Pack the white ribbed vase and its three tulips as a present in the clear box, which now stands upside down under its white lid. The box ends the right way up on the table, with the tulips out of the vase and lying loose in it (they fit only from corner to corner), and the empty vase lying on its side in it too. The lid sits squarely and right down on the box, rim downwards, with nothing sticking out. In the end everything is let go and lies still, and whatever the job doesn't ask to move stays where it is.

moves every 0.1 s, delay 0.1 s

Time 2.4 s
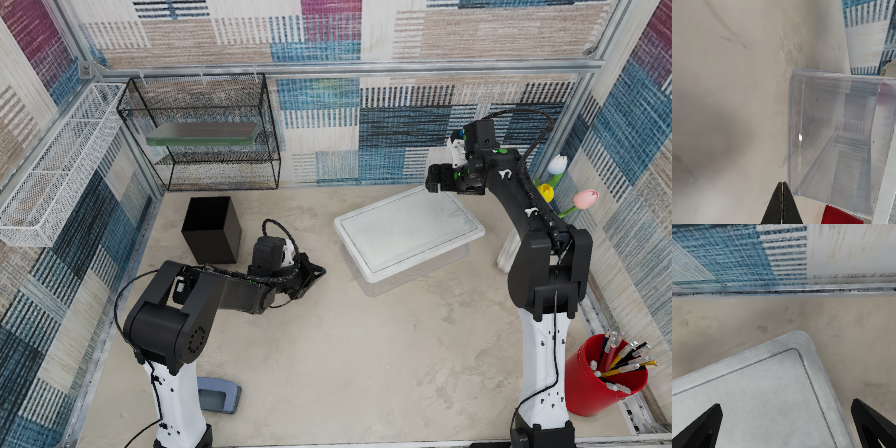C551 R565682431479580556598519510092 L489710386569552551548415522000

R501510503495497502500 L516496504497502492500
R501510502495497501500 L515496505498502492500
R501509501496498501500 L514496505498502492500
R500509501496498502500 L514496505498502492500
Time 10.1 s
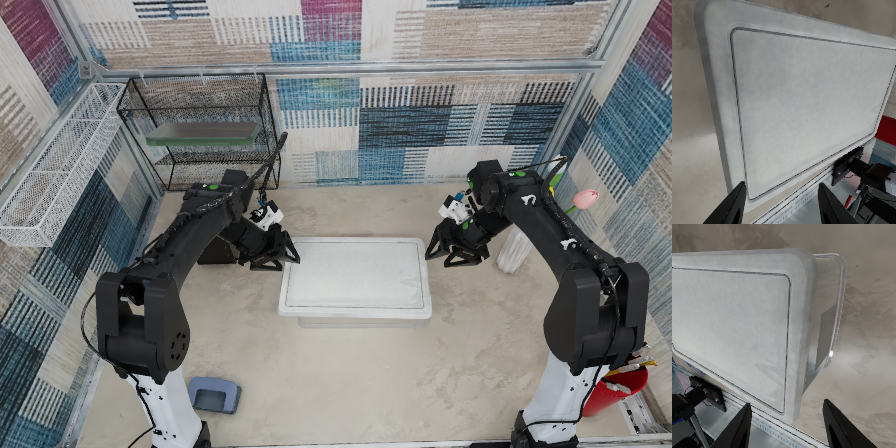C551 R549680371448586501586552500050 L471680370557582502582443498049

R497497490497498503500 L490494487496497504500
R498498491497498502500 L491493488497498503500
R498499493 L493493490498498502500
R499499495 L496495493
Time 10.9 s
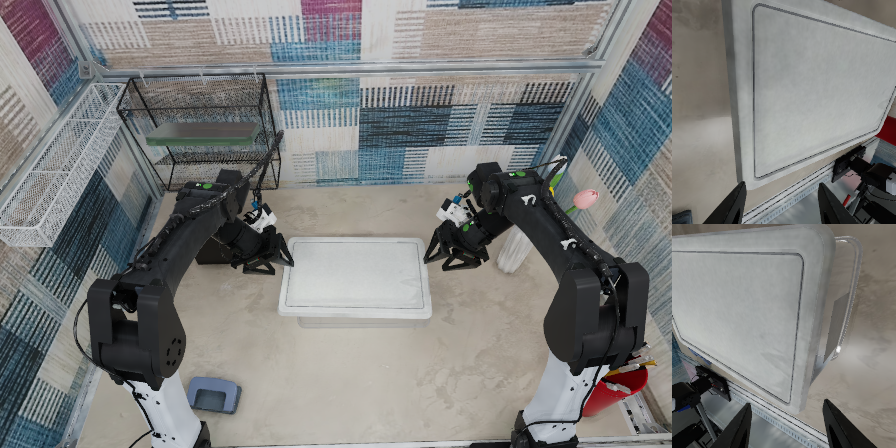C551 R548679368446584497584554501050 L468678367553585501585447502049

L500502500
L501502500
L501502500
L500502500
L500502500
L501502500
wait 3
R501507503501502500500 L500508508500502500500
R503514506501503500500 L499515515500503500500
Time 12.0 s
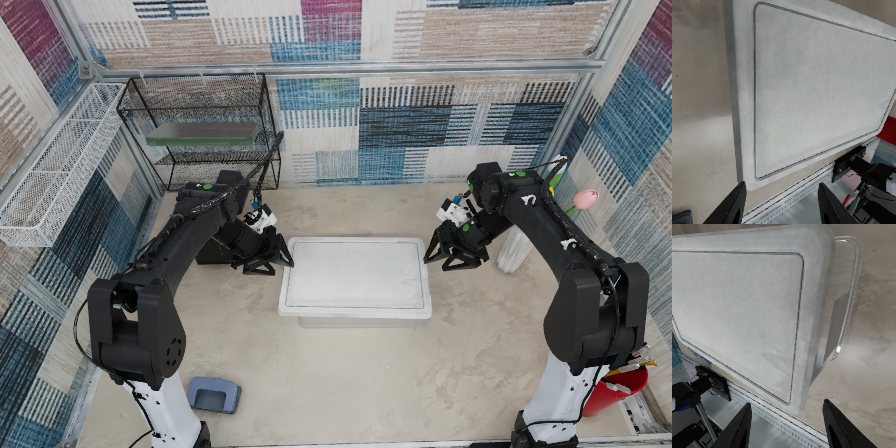C551 R548679368446584497584554501050 L468678366553585501585447502049

R504521507500505500500 L499522521500505500500
R504524509500506500500 L499526527501506500500
R503529509500505500500 L500527521502505499500
R502533508500504499500 L501528514503504499500
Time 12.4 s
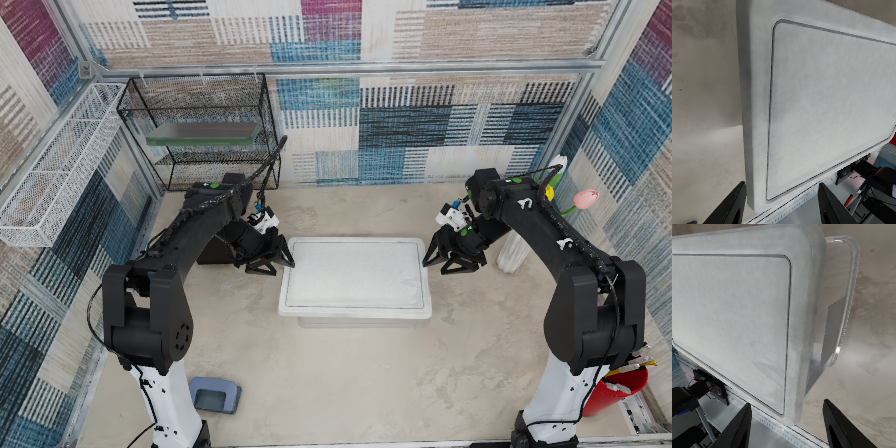C551 R548685369445584499584555499050 L467686372552585497585448501049

R500532505500503499500 L504525508503503499500
R499529505 L507524504502503499500
R498520505 L512516504501503499500
R497514505 L516511504
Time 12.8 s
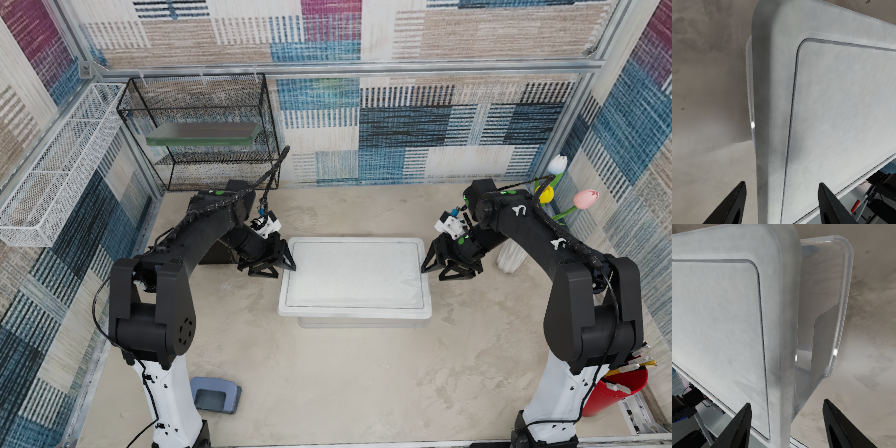C551 R548691370445584500584555498050 L467692373553585499585447500049

R495510503 L519507503
R494510501 L520506501
R493509500498502499500 L519505501
R494509500498502499500 L518504502
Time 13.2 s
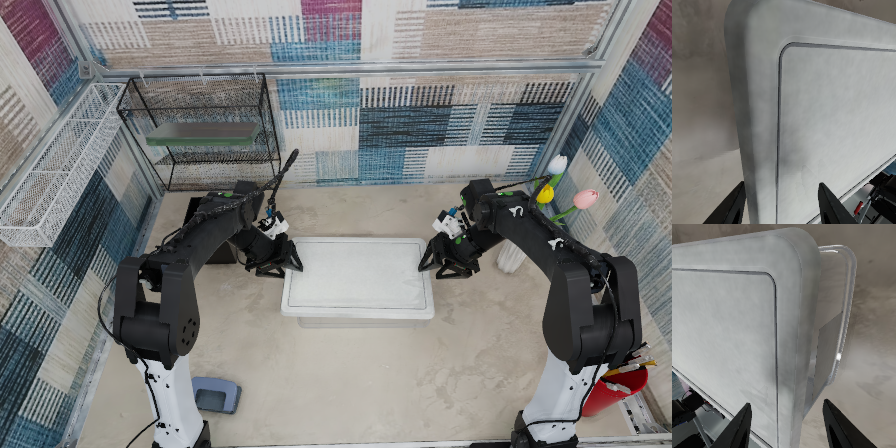C551 R546691371445583501583555498050 L472692373553585499585447497049

R493505500498502499500 L516500502
R493501500498501499500 L515496503
R491496499 L516490503
R488491500 L518486502
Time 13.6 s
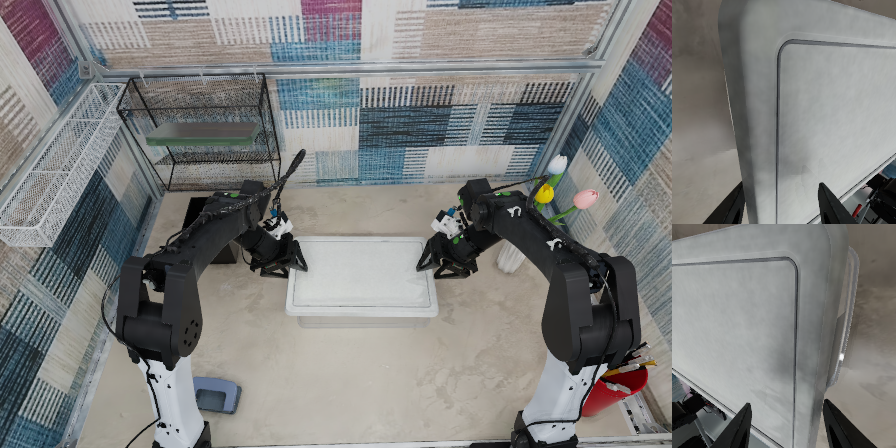C551 R546691371446584501584554497050 L474692373551586499586449499049

R485488500 L521485500499502497500
R481488500 L523486499499502496500
R479487497499499505500 L527485496499503493500
R476486496499498508500 L530483494500505491500
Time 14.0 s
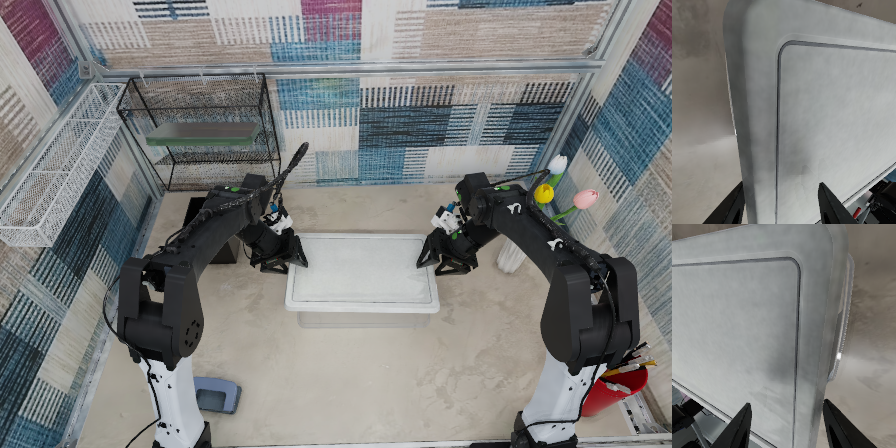C551 R546688371450586502586550496050 L474689374548587500587452501049

R476487482500497509500 L530482480500505490500
R476486469501496509500 L530481467501505489500
R476486466501496510500 L530481463502505489500
R476484463503496510500 L530479460503504489500
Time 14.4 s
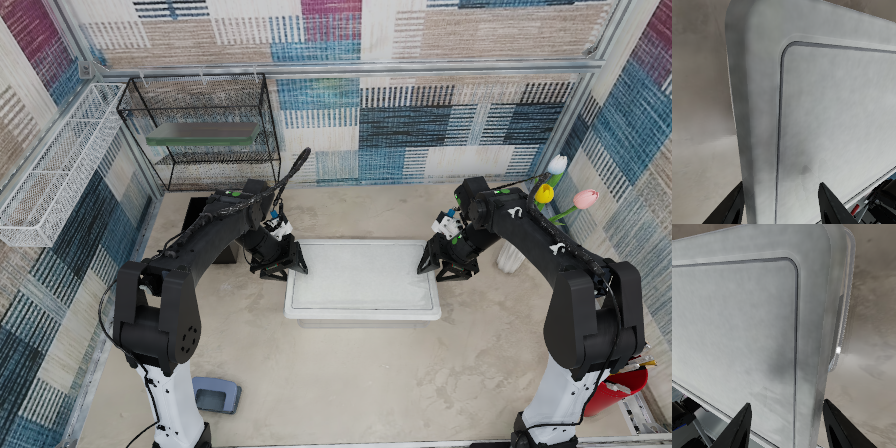C551 R546688364450587499587550495050 L474689365547588496588453503049

R476486463503497510500 L530479463505504488500
R476489458502497510500 L529482459504504488500
R476489471503497510500 L529482472505504488500
R477488474504497511500 L529482474505503487500
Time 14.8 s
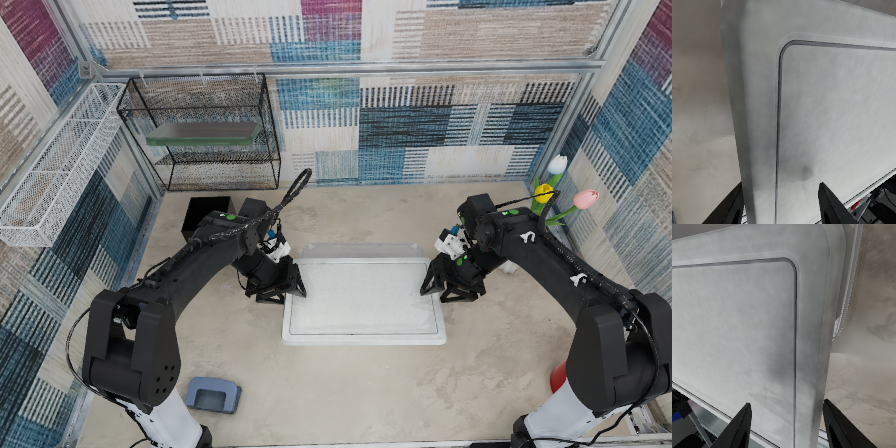C551 R546686351451587498587549496050 L474688351546589496589454503049

R477489471503497511500 L530483472505503487500
R477490462503496511500 L529484462505503487500
R477488473503497512500 L529481474505504486500
R477488473503497512500 L529480475506504486500
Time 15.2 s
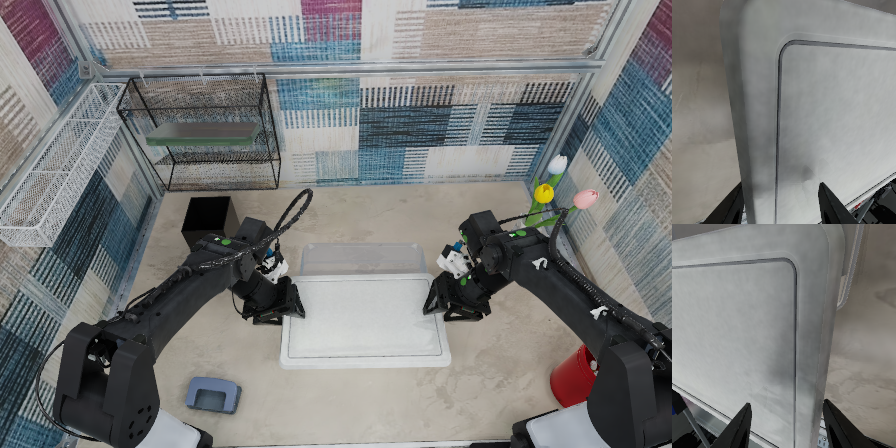C551 R545686340452588499588548498050 L474688339545589498589455504050

R477490470502497512500 L529482474505504486500
R477492461502497512500 L529484463504504486500
R478489472502497512500 L529481475505504485500
R478489473502497513500 L529480477505503485500
